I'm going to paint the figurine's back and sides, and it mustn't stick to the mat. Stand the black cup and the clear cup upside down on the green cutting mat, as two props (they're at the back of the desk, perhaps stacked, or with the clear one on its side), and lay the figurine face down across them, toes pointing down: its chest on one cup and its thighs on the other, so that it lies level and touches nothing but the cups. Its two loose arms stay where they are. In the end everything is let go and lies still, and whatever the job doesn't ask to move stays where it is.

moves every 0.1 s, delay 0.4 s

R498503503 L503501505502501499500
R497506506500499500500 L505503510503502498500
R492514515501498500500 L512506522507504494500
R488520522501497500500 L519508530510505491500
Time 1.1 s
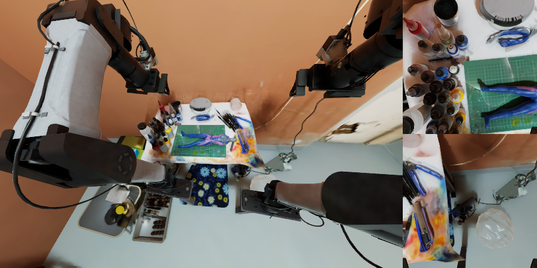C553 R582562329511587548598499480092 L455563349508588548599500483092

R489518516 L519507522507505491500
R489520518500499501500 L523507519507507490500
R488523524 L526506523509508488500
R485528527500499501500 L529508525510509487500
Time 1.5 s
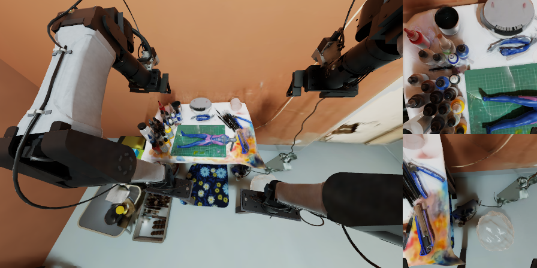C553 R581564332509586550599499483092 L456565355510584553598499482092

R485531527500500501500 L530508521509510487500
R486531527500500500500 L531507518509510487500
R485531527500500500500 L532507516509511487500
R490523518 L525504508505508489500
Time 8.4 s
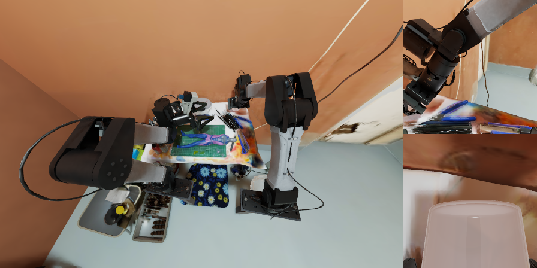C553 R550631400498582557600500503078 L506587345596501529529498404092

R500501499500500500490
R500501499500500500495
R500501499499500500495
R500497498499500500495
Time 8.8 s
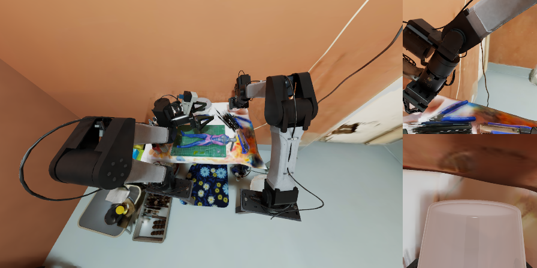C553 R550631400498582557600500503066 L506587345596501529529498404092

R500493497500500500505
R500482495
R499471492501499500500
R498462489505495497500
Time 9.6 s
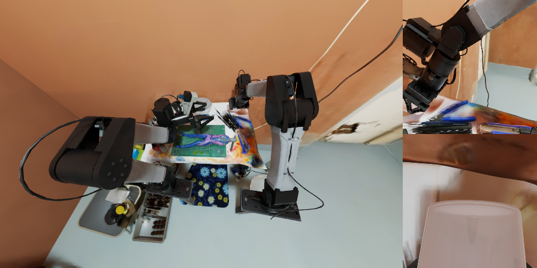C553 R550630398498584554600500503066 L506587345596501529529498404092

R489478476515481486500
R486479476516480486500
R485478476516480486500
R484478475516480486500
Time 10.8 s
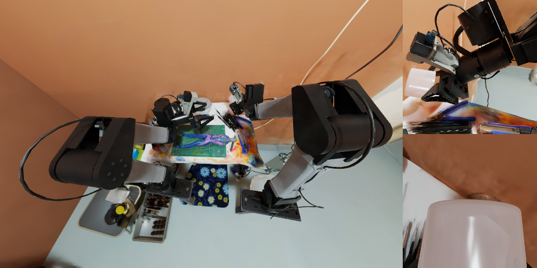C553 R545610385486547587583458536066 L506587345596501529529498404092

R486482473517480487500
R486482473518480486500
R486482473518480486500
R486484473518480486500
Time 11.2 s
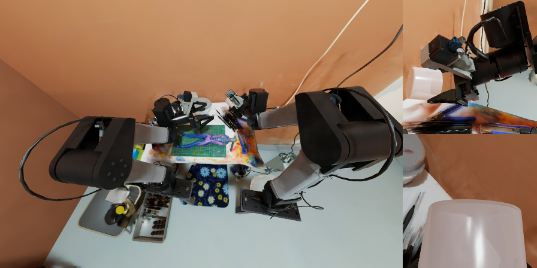C553 R540605380473534590569441543066 L506587345596501529529498404092

R485483472518480487500
R485484472518479487500
R485483471518479487500
R485483470518479486500
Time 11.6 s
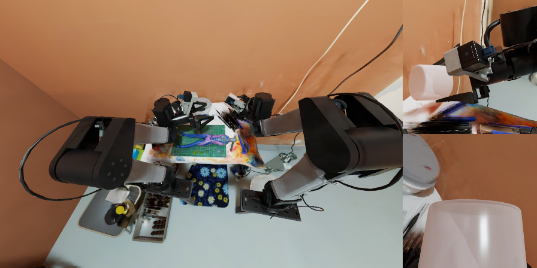C553 R537601374460522589553426541066 L506587345596501529529498404092

R484483469519479486500
R484483469520479487500
R484485469519479487500
R485487469518480487500
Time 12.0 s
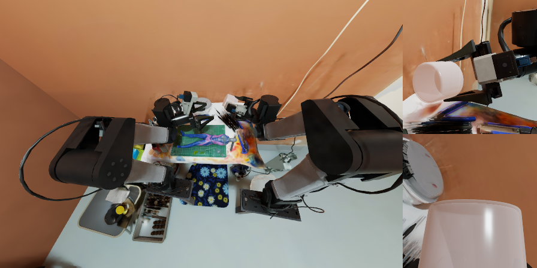C553 R534597369446512583536414536066 L506587345596501529529498404092

R485485469520480487500
R487486472519481487500
R489489475518481488500
R492490480515485491500
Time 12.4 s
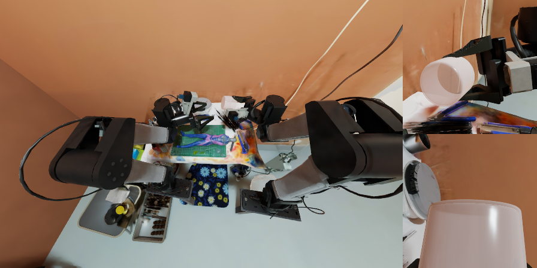C553 R530592363432505573519405524066 L506587345596501529529498404092

R494490485512489493500
R496491490508493496500
R498492493505496498500
R499492495504498499500
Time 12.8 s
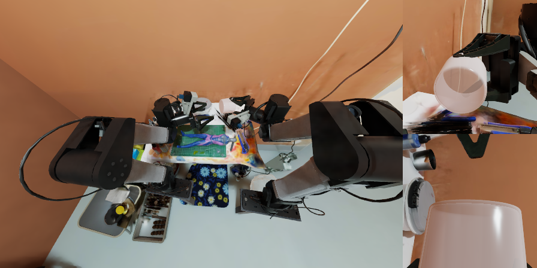C553 R528590357421503561505401510066 L506587345596501529529498404092

R499493496503499499500
R500493496
R500493496
R500494497
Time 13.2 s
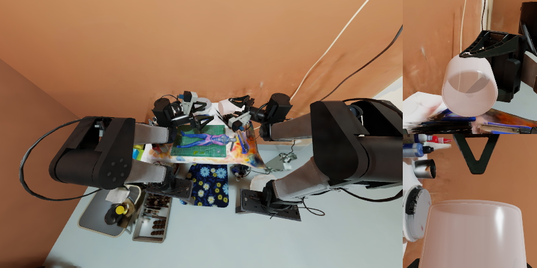C553 R526589355417502556501400505066 L506587345596501529529498404092

R500498499
hold
hold
hold
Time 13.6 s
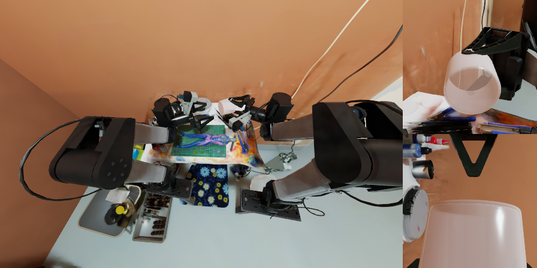C553 R526587354417501555500400502066 L506587345596501529529498404092

L506500503500499500500
L511499506
L522499509500497500500
L527499513501496500500
L523497515501495500500
L519494519502494500500
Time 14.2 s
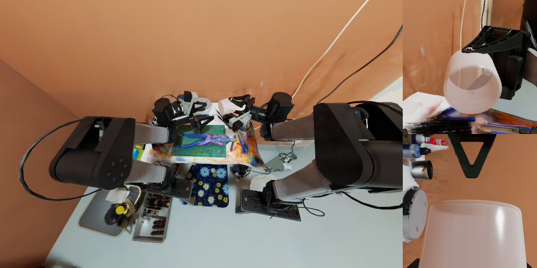C553 R526587354416501555500400502066 L507587345596501529529498404092

L518493518502495499500
L518494517502496499500
L513495514501497500500
L511494513
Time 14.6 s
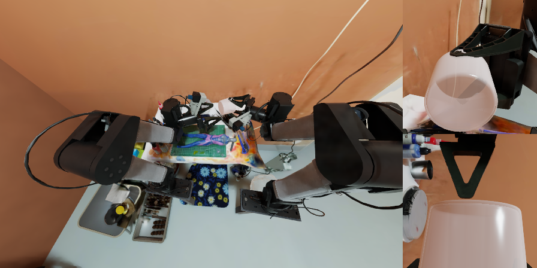C553 R526587354416501555500400502066 L514588345596501529529497404092

L511494512
L512496511
L512498510
L511497508
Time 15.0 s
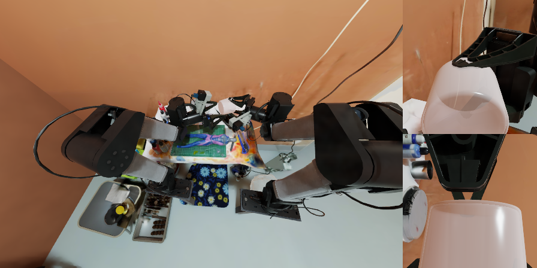C553 R526587354416501555500400502066 L519588347595501531531498405092

L511496507
L508496507501499500495
L506496508501499500495
L505497508501499500490
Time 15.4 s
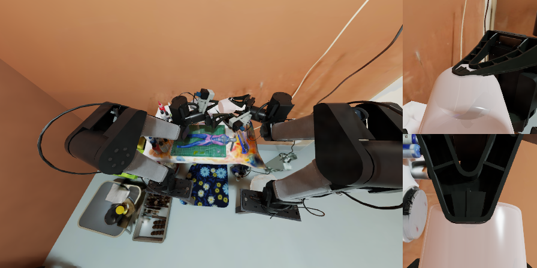C553 R526587354416501555500400502066 L521587348595501531531498405092

L505497507501499500490
L505497507501499500490
L505496507501500500490
L503497506501500500490
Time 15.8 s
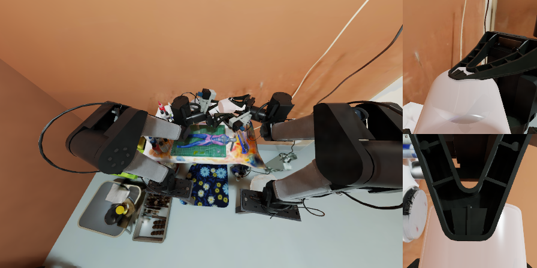C553 R526587354416501555500400502066 L522587348595501532532498405086

L502499503500500500490
L501500501500500500490
L501500500500500500490
L501500500500500500490
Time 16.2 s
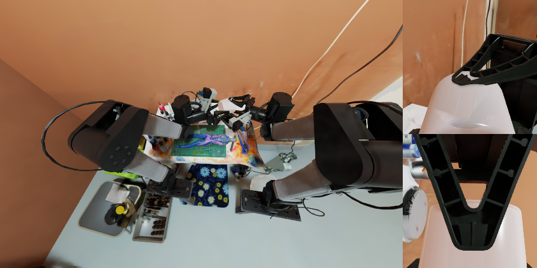C553 R526587354416501555500400502066 L523587349595501532532499405070

L500500500500500500495
L500500500500500500495
L500500500500500500495
L500500500500500500505
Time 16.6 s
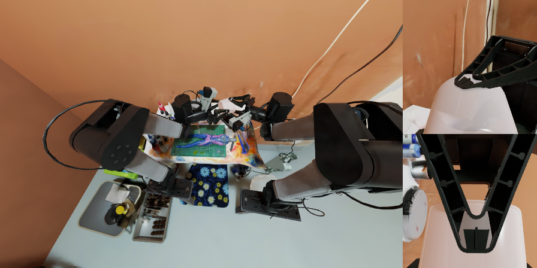C553 R526587354416501555500400502066 L524586350595501532532499405063

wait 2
R499500499500500500527
R499500499500500500527
R499500499500500500515
hold
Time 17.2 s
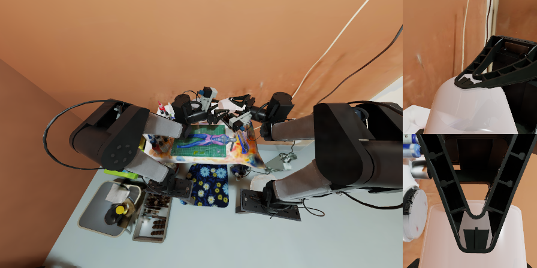C553 R526587354417501555500400502066 L524586350595501532532499405063

hold
hold
R505501496 L496500499
R511501492 L493500498
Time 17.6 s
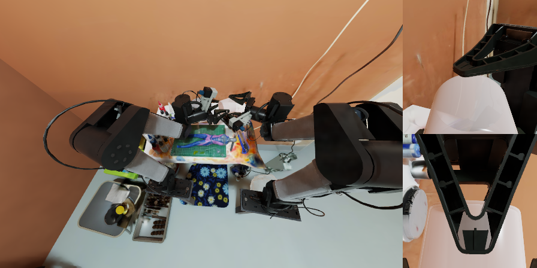C553 R526587354417501555500400502091 L524586350595501532532499405063

R522502485 L487500496
R529502478 L482501493499500501500
R526502477497497502500 L478503492496499505500
R518503478494496504500 L479505491494498509500
R508504483488495508500 L481506493494497513500
R501503487483496512500 L482503499496496516500
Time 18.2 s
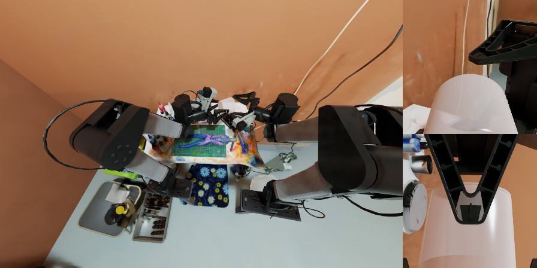C553 R532586352418501557500400501091 L523587350594501533533498406063

R497502490479497515500 L482497506498495517500
R496502492476498516500 L480496511500494517500
R495502493475499517500 L478499513500494518500
R495502494474500518500 L477502513499493518500
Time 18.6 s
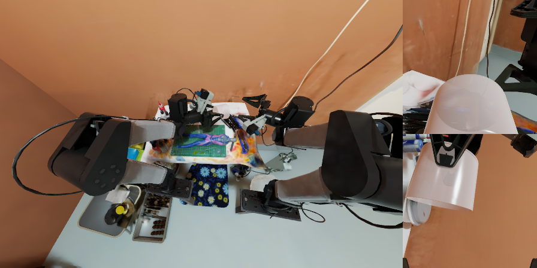C553 R539586347418501557504400506091 L517593348592521533537486408063

R495504495473500518500 L478503514498493519500
R494502496474500518500 L478506515497493519500
R493502497474500518500 L477510516495493520500
R493503497474501518500 L476513515493493520500
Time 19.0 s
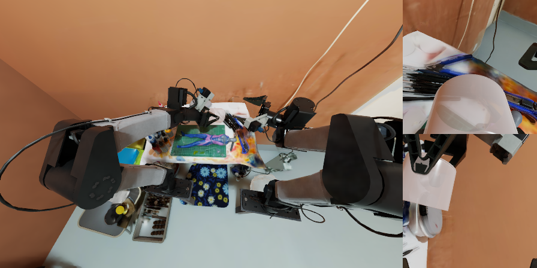C553 R538586345417500556517405526091 L511597348583545532544482412063

R494502497474501518500 L476513515493492521500
R494502497474501518500 L476513516493492521500
R494501498474501518500 L475513515492492521500
R494502498474502518500 L476514513491492521500
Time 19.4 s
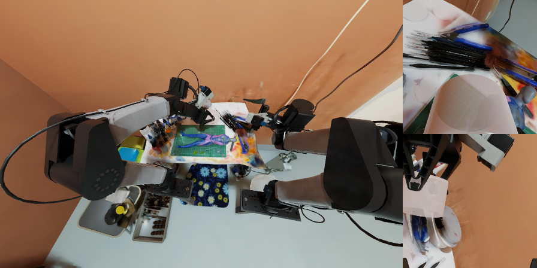C553 R536586343417500555532418548091 L505600350569566530552483416063

R494502498474502518500 L477514512491492521500
R494503498473502518500 L477514512491492521500
R495504498474501517500 L479514511491493519500
R496504498476501516500 L482513510492493517500
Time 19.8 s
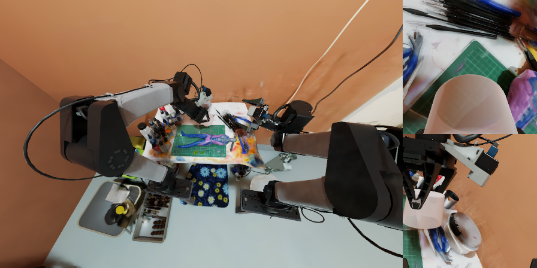C553 R535586342417500556544438565091 L498605352549584524562486423063

R496504499479501514500 L485510508493493514500
R496504499481501512500 L487508506494493513500
R496504499483501511500 L489506505494494512500
R497504499485501510500 L491506505494494511500
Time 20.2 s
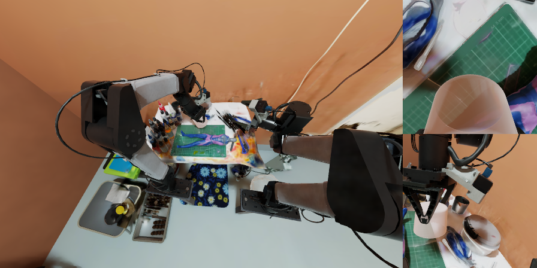C553 R533586341417500556552462576091 L491610355528595514569491428063

R497504499486501509500 L492506505495494510500
R497504499486501509500 L492506504495494510500
R497503499486501509500 L492506503494494511500
R497504500488501507500 L494504502496495508500
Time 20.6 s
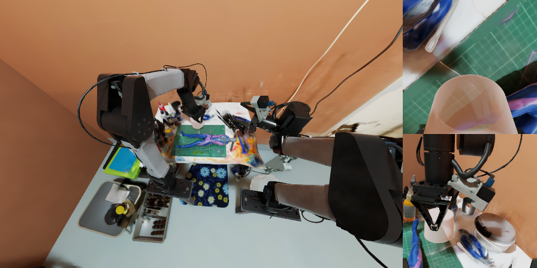C553 R533586341418500557556481581091 L487613356513599506573495431063

R498504500492501505500 L496503503499495505500
R498504500495501503500 L498501501500496502500
R498504500497500502500 L499501501500497501500
R498503500
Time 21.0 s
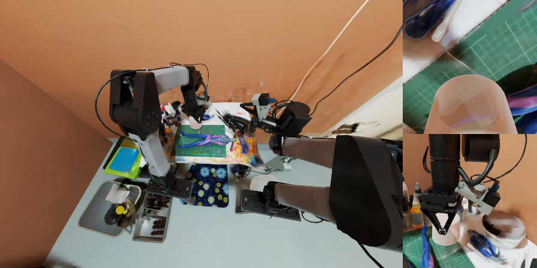C553 R532586340418501557557495582091 L486614357503600500575498434063

R498503500
R499504500
R500503501
R500503501
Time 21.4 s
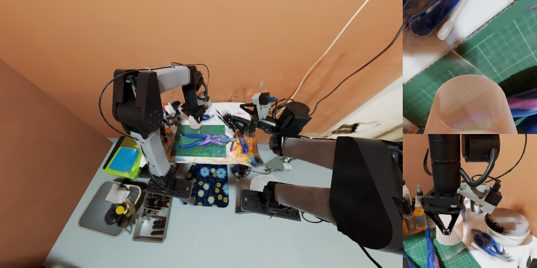C553 R532586340418501557557499582091 L485614358500600500576500435063

R500502501
hold
hold
hold
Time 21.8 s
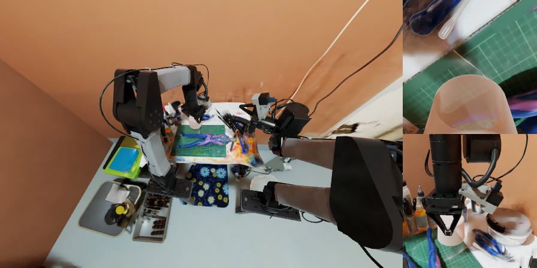C553 R532586340418501557557501582091 L485615358500600499577500437063

hold
L500503500
L500506500
L500515499
L500524499
L499531496
L498533492496500501500
L498528492496500501500
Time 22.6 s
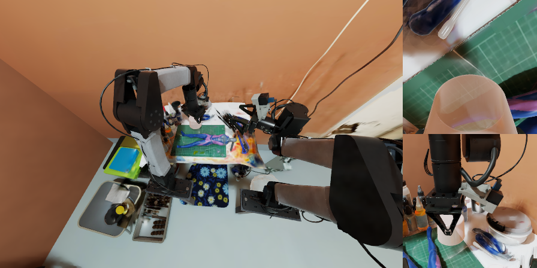C553 R532587340418501557557501582091 L485615358500600500577500437063

L497523492497500501500
L498518493
L498515493
L498512493498500501515
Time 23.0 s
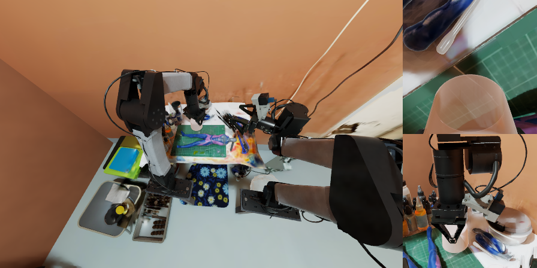C553 R532587340418501557557501582091 L486622359500600501577500437063

L497510492498500501515
L497509492498500501509
L497508493
L497508494
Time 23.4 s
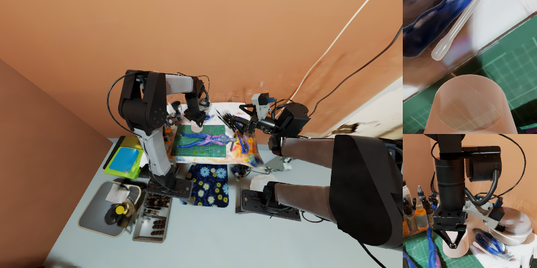C553 R532587340418501557557501582091 L486626359500600501577500437066

L497508494
L498500495
L498491497
L499477498
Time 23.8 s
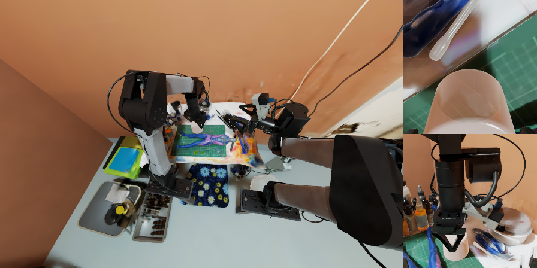C553 R532587340418501557557501582091 L486626359500600500577500436077

L500463501
L503455509505499498500
L504454512507499497500
L502456513509494498500
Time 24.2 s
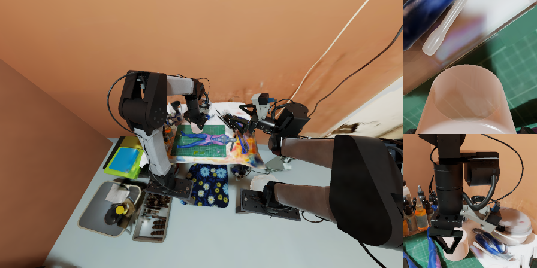C553 R532587340418501557557501582091 L485627357498600497577499436077

L500456515512489499500
L496454518515483501500
L493451520516479502500
L491453523517476502500
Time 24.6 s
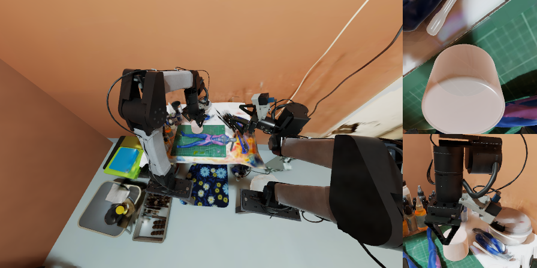C553 R532587340418501557557501582091 L485619356497600494578498437077

L489457525518475502500
L487466524517474503500
L485472524517473503500
L484479524517473504500
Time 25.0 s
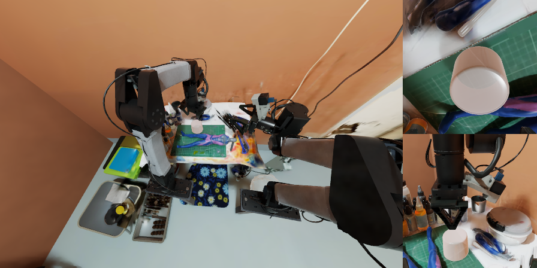C553 R532587340418501557557501582091 L484610361495600503586506450077

L484485525517473504500
L484488527517472504500
L483491526516472504500
L483494527516472504500
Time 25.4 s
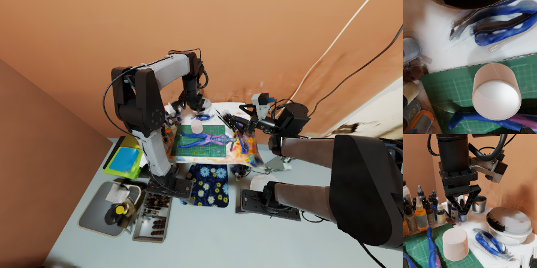C553 R532587340418501557557501582091 L481604367488598513595515473077

L483496527515472504500
L482495527515472504500
L482494528516472504500
L481494528517472505500
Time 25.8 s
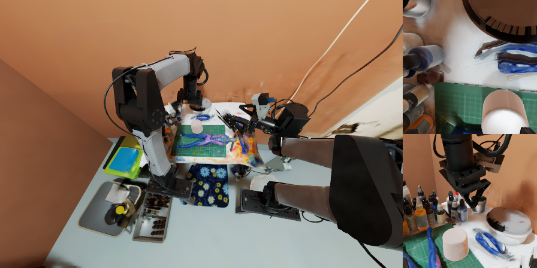C553 R532587340418501557557501582091 L478603373479595523598521500077

L480494528517472505500
L479494528517472505500
L479493528517472505500
L479493528517471505500
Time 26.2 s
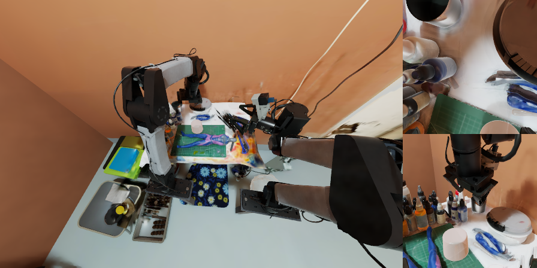C553 R532587340418501557557501582091 L475605380469591528593524527077

L478493527517471505500
L477495526517471505500
L476496525517471505500
L476500525517472505500
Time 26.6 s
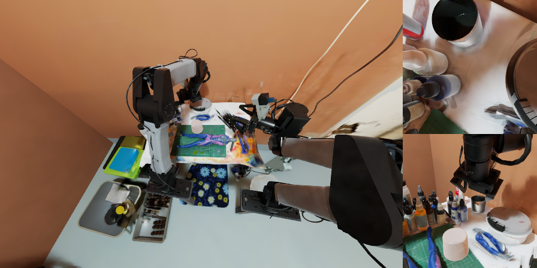C553 R532587340418501557557501582091 L472607387457585530582523552077

L477503523516473505500
L480501517513479505500
L483501514512482504500
L485499513512484504500
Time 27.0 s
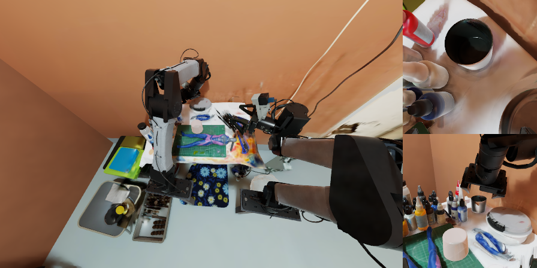C553 R532587340418501557557501582091 L468609395446579528564518574077

L485499512511485503500
L485501510509487503500
L485500509507489503500
L486499508507489503500
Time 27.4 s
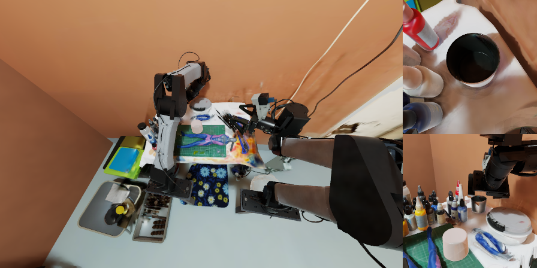C553 R532587340418501557557501582091 L465612399438575524548512587077

L487499508507489503500
L487500508508489503500
L487499508507491503500
L487497506505493503500
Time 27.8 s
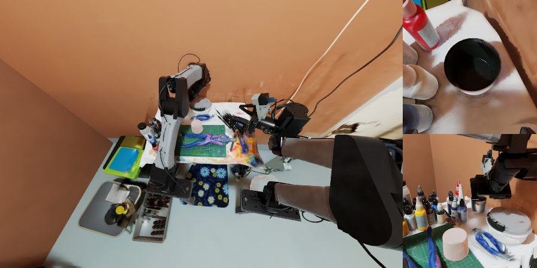C553 R532587340418501557557501582091 L464615401434572521538507592077

L488495505504495503500
L489494504503496502500
L489494503502497502500
L489495503502498502500
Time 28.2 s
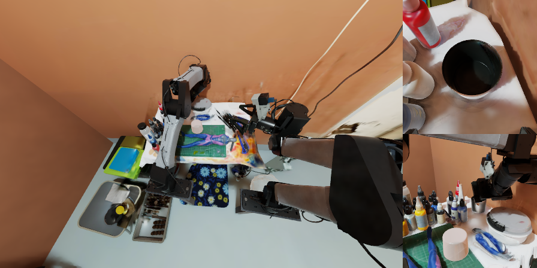C553 R532587340418501557557501582091 L463617402432571519530504595077

L489495503501498502500
L491496502
L495497502
hold
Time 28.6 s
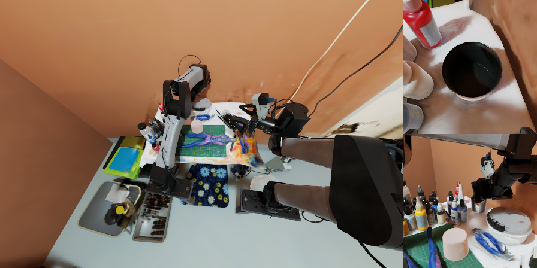C553 R532587340418501557557501582091 L463616403431570519528502596077

hold
hold
hold
hold
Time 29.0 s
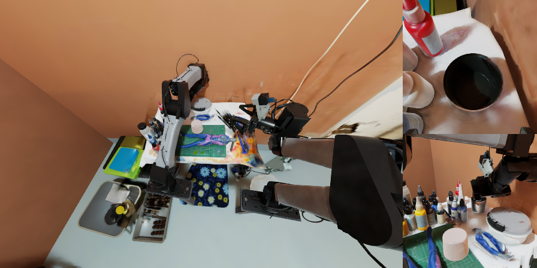C553 R532587340418501557557501582091 L460615404430569518526501596077

hold
L497502501
L494504502
L486509504
L479515505
L475517502497501501500
L476514501497501501500
L481509500497502501500
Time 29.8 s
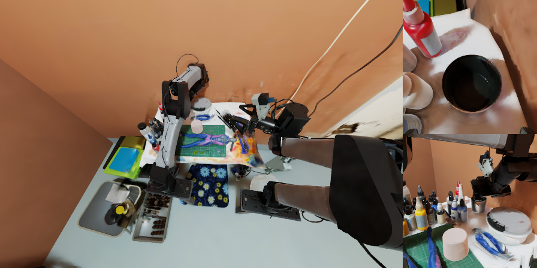C553 R532587340418501557557501582091 L460616404430569519526500597077

L485503501
L488501500
L489499499
L492495499
